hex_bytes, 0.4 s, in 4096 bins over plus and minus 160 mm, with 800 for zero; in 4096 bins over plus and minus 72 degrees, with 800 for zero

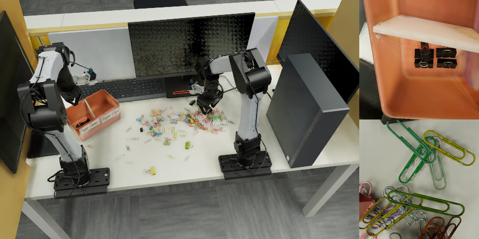R 130 949 863, 0 100 0, 69 0 73, 57. L -416 810 777, -5 99 9, 66 10 -74, 26. Camera 977, 0 76 64, 100 0 0

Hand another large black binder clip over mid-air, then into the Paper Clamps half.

8067F98028057FA801CA2800800800800800800B9B
